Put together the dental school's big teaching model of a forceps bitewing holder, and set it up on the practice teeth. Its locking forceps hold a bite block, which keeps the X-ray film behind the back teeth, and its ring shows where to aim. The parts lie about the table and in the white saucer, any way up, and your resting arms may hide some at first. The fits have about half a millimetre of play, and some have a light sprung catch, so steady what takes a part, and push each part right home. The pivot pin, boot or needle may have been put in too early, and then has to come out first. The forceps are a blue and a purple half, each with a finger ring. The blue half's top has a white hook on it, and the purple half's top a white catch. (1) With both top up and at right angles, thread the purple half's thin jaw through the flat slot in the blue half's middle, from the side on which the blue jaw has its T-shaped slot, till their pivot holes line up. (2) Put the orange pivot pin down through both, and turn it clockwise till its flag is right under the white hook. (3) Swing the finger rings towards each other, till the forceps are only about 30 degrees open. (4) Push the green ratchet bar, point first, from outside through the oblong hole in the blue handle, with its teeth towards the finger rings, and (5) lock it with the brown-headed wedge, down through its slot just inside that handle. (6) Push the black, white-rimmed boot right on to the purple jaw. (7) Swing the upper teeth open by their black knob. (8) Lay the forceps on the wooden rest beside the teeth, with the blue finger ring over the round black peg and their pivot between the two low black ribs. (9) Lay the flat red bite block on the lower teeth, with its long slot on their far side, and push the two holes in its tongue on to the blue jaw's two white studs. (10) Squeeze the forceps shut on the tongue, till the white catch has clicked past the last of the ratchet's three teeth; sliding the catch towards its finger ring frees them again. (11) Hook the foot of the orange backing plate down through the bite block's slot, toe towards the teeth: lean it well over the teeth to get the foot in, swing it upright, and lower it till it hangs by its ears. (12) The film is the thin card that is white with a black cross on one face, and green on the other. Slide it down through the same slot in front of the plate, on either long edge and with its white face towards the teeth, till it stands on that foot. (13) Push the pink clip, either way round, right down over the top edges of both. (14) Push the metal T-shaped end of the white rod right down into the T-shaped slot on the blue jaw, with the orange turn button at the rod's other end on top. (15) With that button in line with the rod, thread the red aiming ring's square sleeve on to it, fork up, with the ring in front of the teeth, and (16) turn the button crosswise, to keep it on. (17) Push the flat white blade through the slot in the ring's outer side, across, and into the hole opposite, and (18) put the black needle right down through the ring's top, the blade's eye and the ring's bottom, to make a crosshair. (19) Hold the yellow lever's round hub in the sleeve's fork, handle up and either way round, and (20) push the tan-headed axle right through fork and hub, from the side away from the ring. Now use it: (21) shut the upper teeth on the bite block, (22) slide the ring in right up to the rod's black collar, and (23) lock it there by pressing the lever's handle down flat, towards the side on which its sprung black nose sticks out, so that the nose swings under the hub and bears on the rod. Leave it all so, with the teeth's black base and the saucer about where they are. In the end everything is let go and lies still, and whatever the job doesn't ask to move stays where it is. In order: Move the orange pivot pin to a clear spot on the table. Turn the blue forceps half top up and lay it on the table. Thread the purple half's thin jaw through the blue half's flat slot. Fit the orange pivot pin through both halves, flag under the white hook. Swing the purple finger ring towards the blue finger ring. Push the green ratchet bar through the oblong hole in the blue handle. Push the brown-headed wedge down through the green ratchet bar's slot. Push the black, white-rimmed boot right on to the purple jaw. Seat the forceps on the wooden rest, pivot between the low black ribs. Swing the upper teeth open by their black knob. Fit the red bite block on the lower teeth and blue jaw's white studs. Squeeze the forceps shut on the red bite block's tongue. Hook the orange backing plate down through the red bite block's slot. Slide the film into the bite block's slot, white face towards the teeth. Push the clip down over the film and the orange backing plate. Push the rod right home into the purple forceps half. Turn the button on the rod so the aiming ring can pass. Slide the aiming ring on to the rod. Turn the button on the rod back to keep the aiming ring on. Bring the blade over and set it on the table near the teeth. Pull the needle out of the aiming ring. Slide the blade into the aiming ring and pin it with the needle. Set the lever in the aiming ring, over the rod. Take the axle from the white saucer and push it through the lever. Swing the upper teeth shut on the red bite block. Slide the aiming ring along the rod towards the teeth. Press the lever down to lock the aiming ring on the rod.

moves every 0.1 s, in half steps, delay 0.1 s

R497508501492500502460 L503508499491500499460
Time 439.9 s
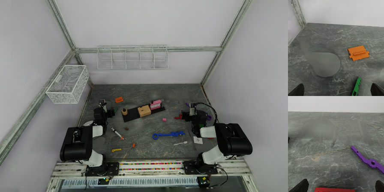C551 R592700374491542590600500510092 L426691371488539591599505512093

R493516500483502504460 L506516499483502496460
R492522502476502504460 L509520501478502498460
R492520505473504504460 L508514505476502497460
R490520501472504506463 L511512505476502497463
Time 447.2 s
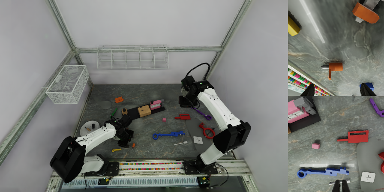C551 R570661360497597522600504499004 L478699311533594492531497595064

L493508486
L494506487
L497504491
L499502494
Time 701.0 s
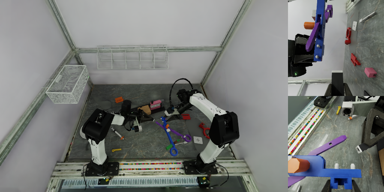C551 R538672342431564466455499589026 L507680348599508488492600497015

R539528465499490468490 L504442457516486482490
R539538480499492468490 L516438460519492481490
R537540486502494468490 L514442464518494483490
R536538488502494468490 L507446478517496485490
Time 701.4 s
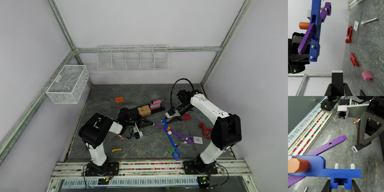C551 R538670339432564464453500588026 L508679340600506496494600496015

R536538488502494468490 L508450484516500486490
R537536490503496469490 L510454485516502486490
R535534494504496472490 L513460480515504488490
R530528498506496475490 L512462477514506490490
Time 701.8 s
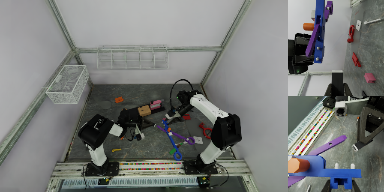C551 R539673337436567462452503588026 L510678339600505498495600497015

R523522501506496480490 L508462484514506490490
R519518503505498484490 L506460483514506490490
R513514501503498488490 L507460481514506490490
R509508501503500492490 L509460479514508490490
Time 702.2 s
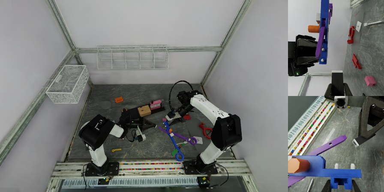C551 R542675337441572463451505587026 L512679337600505498495600497015

R504504500 L504460483514508490490
L499460487512506489490
L498460489512506489490
L498460489512506489490
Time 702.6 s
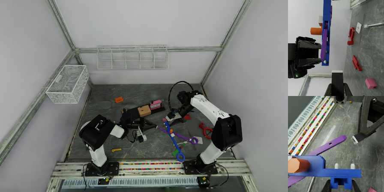C551 R543675337443573463451506587026 L512678337600505498495600497015

L498460489514506490490
L498464489514506490490
L498474489510506492490
L498488492505506496490
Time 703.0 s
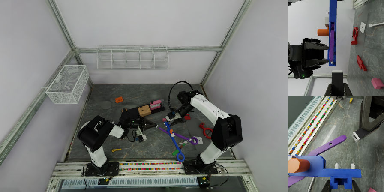C551 R543675337443573463451506587026 L512674336600502496499600503015

L499496494
hold
hold
hold
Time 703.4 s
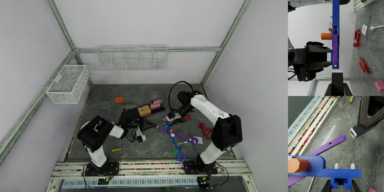C551 R543675337443573463451506587026 L512674335600501494499600503015

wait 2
R476510497500484500490 L473504504487498506490
R454518494502466501490 L448506507474500512490
R435528494500456500490 L439504506464494515490
R433534500499454497490 L444504502459492516490
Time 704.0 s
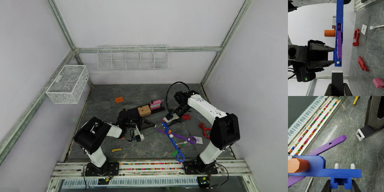C551 R535677336447573457440504580026 L506671337600502497498600499015

R448528500499462497490 L464518489455494519490
R463522498500468496490 L474530488453496517490
R475518498500472496490 L479538489452496519490
R478518498500474493490 L479540489453496517490
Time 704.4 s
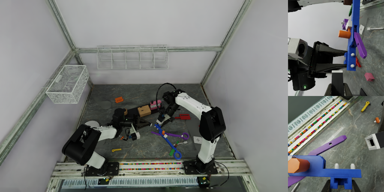C551 R525680336454573449427503568026 L502671336600508499492598482015

R489516498497482493490 L480536487455496519490
R499514497497488493490 L480534487456496517490
R511510498497494493490 L480534487455496519490
R510508499498496492490 L480532487456494517490
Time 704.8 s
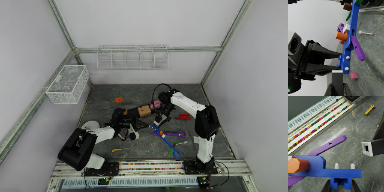C551 R522681336458573446423502563026 L499674335599516499485592465015

R512508500498496492490 L479522489453494517490
R512508500498496492490 L478514490452492519490
R509508501497498493490 L477512492449490520490
R507506500 L476514489445488522490
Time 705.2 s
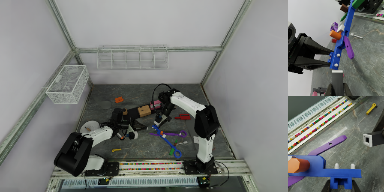C551 R523682336460574445422504562026 L496676333597523499480582447015

R504504500 L475520487443488525490
L475520487442488524490
L475520487443488525490
L476520485442488524490
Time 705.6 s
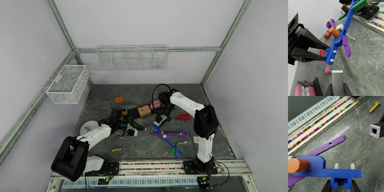C551 R524682336461574445422506562026 L493677332595532497476565428015

L478518483442488524490
L479518484442486524490
L480520483441486526490
L483522482441488526490
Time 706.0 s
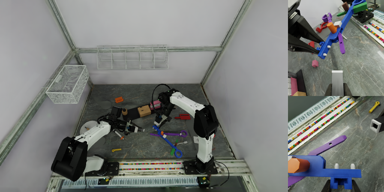C551 R524682336461574445422506562026 L490679331591540494475543413015

L489522488441486526490
L494520491440484523490
L509518489448486521490
L522514488455490519490
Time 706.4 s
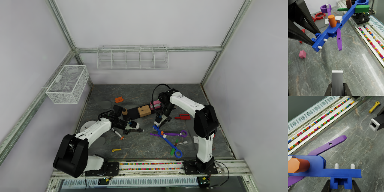C551 R524682336461574445422506562026 L489681330588547490479518404015

L524512489467494514490
L523508493477496509490
L520506499487496506490
L523504501493498503490
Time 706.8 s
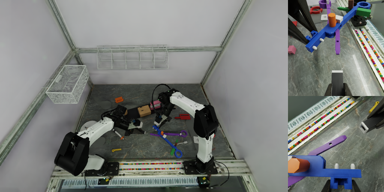C551 R524682336461574445422506562026 L493682328585550485480505402015

L522504502
L519506503
L517508499
L515510495498502503490
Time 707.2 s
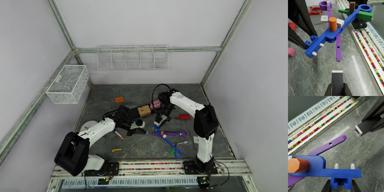C551 R524682336461574445422506562026 L496681328586550485480504402015

L514512493
L509512494
L504512498
L501512498
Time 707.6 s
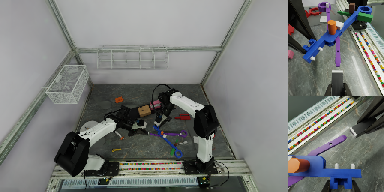C551 R524682336461574445422506562026 L498681327585550485480505402015

L499512497
L499512497
L499512497
L499512497
L500510496
L500508496
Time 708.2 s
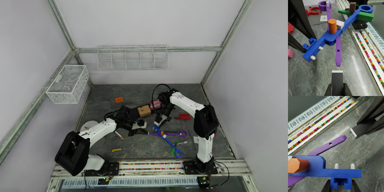C551 R524682336461574445422506562026 L498682327585551484480503402015

hold
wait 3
L503498499
L507496500499502502490
L506496499
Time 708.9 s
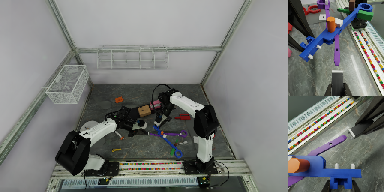C551 R524682336461574445422506562026 L498683327584551484479503402015

L503494502
L502490504
L501490506
L503490507
L503488507
L501490506
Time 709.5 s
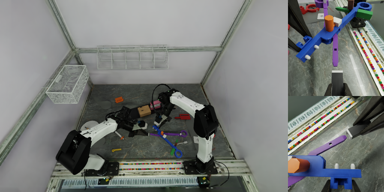C551 R524682336461574445422506562026 L498683326584552482479502402015

L502492504
hold
hold
hold
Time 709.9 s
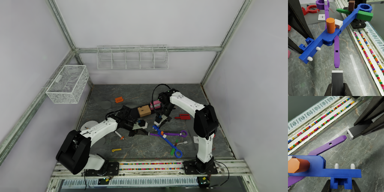C551 R523682336461574445422506562026 L499682327584552483479502402015

L502498501
L503498502
L506498499
L508500498
L506500499
L504500500
L502500504
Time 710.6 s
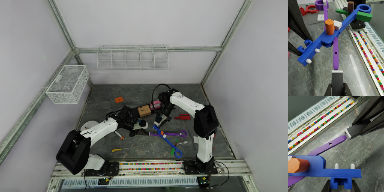C551 R523683336461574445422506562026 L499682326584552482478502402015

hold
hold
hold
hold
hold
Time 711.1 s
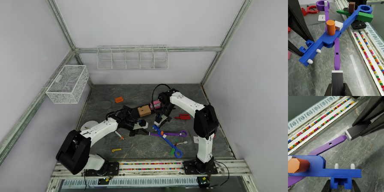C551 R523682336461574445422505562026 L500682327584551483479503402015

hold
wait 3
L501502498
L504502498
L507502500
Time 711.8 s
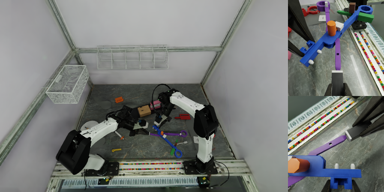C551 R523682336461574445422506562026 L500682327584551483478503402015

L510500499
L509500501
L510498499
L508500498
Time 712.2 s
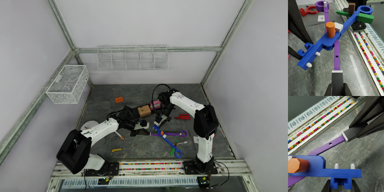C551 R523682336461574445422506562026 L501682326584552482478502402015

L506500499
hold
hold
hold
